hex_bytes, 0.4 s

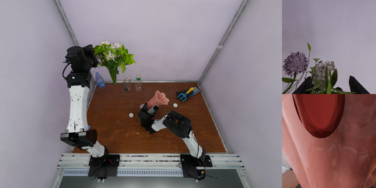R 69 803 520, 22 13 97, 77 58 -25, 68. L -280 339 594, -5 2 100, 0 -100 2, 53. Camera 891, 0 78 63, 100 0 0

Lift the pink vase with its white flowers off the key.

62071B6709056E3BAAB2C800800800800800800D94
